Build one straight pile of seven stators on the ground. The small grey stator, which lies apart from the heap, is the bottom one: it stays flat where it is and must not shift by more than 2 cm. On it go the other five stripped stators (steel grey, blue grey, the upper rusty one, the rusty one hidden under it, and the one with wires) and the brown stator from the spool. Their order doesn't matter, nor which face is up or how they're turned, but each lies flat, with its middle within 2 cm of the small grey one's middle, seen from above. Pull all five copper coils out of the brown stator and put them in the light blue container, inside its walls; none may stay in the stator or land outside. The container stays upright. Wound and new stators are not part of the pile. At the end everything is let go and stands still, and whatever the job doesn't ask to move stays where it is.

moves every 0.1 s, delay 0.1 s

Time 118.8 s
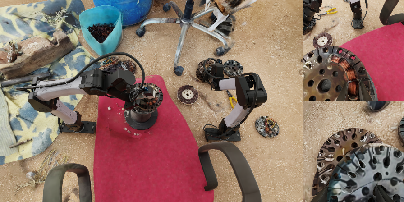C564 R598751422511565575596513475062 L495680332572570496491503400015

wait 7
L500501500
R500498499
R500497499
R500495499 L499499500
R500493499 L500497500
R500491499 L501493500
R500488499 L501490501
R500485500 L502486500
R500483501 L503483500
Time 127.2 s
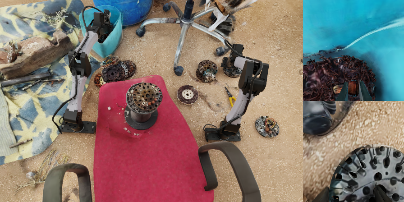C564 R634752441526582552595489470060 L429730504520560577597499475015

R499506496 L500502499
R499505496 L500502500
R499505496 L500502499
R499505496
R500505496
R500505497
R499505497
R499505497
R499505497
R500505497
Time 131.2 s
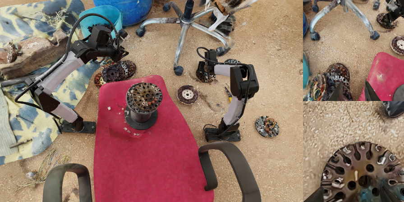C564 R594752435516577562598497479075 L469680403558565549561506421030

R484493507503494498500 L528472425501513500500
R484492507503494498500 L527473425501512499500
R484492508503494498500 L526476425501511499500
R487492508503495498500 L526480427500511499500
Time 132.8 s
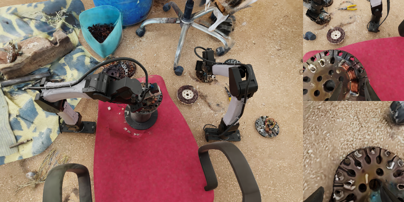C564 R590750437514574565598496483075 L499676333567572518521504402030

L501499498
L501499498
L501499498
L500498499
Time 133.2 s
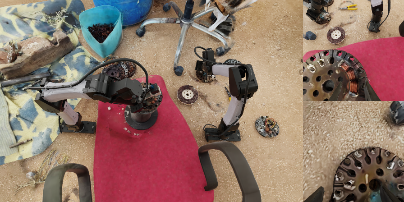C564 R590750437514574565598496483075 L499676333567572519522505403030

L500498499
L500498500
L500498500
L500498500
L500498500
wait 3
R500505501500500498500 L500503501
R500509503500500497500 L499508501500502499500
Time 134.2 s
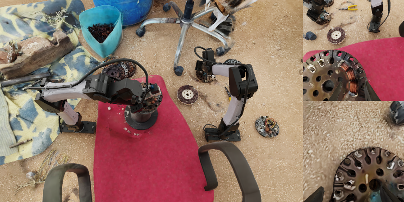C564 R590750438514574566598496483075 L499676333567572519522505403030

R501512502499500497500 L498512502
R502513500498500497500 L493517502500502503500
R502510500 L491513501
R502508500 L491509500
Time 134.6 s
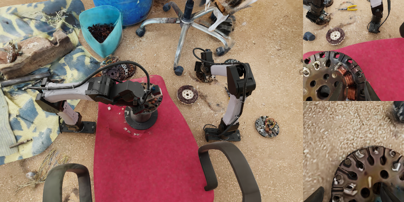C564 R589754438516574565598494483075 L501679333568571519522505403030

R501507499498500499500 L491508500
R501508497 L490508500
R501506497 L491506500
R501505497 L491506500
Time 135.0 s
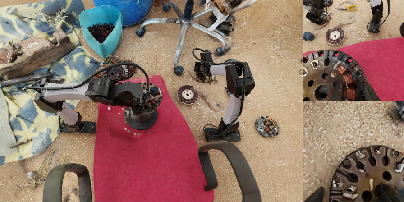C564 R589755439516574565598494482075 L500680333568571519522504403030

R501505497 L492506500
R501504497 L492506500
R501504497 L492506500
R501504497 L494506500
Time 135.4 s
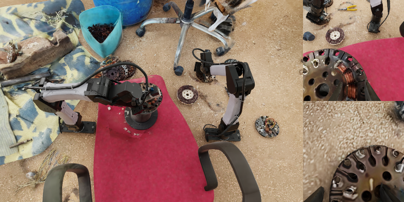C564 R590755439516574565598494482075 L500680333569570518522505402030

R501504497 L496506500
R501504497 L498506501
R501504497 L499506501
R501504497 L499506501
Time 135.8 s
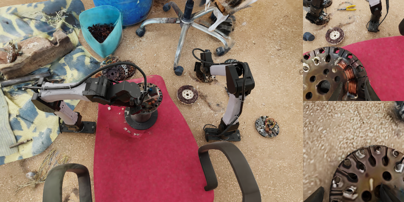C564 R590755439516574565598494482075 L499680333569570518520505402030

R501504497 L499505501
R501504497 L500505501
R501504497 L500505501
R501504497 L500505501
R501504497 L500505500
R501503497 L500505500
R500503497 L500505501
R501503498 L500505501
R501503498 L500505500
R501503498 L500505500
R501503498 L500505501
R501503498 L500505501
R501503498 L500505501
R500503498 L500505501
R500503498 L500505500
R500502498499500500460 L500505500500499501471
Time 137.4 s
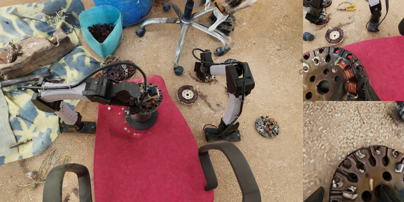C564 R590756439516574565598493483075 L499680333569570517520505402030

R500502498499500500460 L500505501500499501471
R498501498499500502460 L500506499500499502487
R497500498499500502460 L500505499500499502487
R497498498499500502460 L500503499500499501487
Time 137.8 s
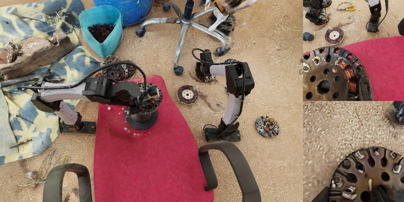C564 R590755439519573565598490483061 L499680333569570517520504402014

R497496498 L501500499
R498494498 L501497499
R498492499 L502494499
R498489499500500503490 L503490499
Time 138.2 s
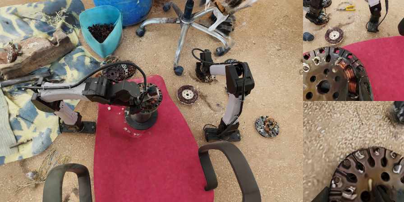C564 R590755439519574565598490483061 L498680333569570517520504402014

R498486499501500503490 L503486499
R497482500501500503490 L504481498
R497478500501500503490 L504475498
R497471501502500503490 L505471498500499496490
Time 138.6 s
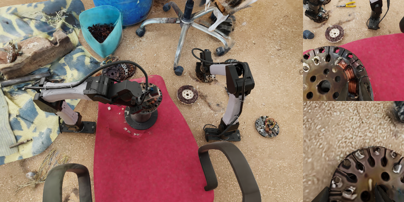C564 R590755438519576563598489484060 L498680333566573517519505402014

R497464502504500503490 L505468498499499495490
R496461505506501503490 L505470498499499493490
R496459509508501504490 L505472498499499492490
R497456512509501504490 L506476498499499492490
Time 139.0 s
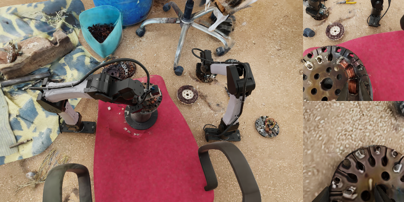C564 R590755435518579558598488486059 L498678333563576517519506402014

R497454513510501504490 L506477498499499492490
R496453515511501503490 L506478498499499492490
R496454516512501503490 L506478498499499492490
R496454517513501503490 L505481499500499493490
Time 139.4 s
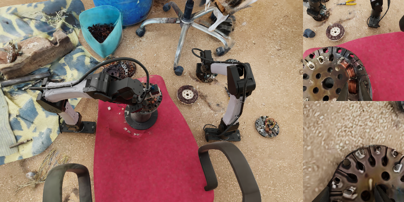C564 R590755434518581556598488486059 L498676333564575517520506402014

R497454517513502503490 L504487500500499495490
R498455516512502503490 L503493501
R498455516512502503490 L502496501
R498456518513501503490 L501498501
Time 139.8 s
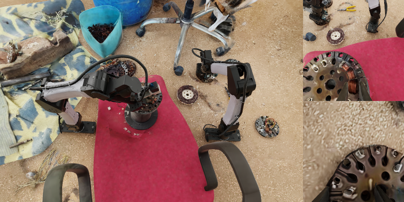C564 R590755433517582555598489486059 L499672333567572517520504402014

R498457519513501501490
R499459519512500500490
R501462518511500499490
R502470516509500498490
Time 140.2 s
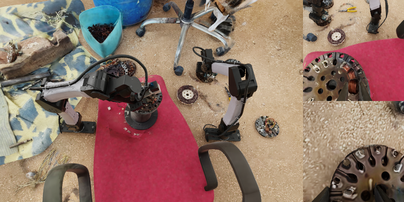C564 R589750434515580558599493484059 L499672333567572518521504402014

R503482510506500497490
R503495504503500497490
R503502501
R502504500
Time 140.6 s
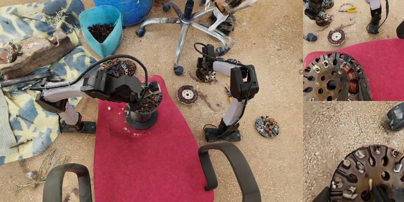C564 R589744438515576564598494484059 L499672333568572518521504402014

R501504499
R501504499
R501505498
R500505498
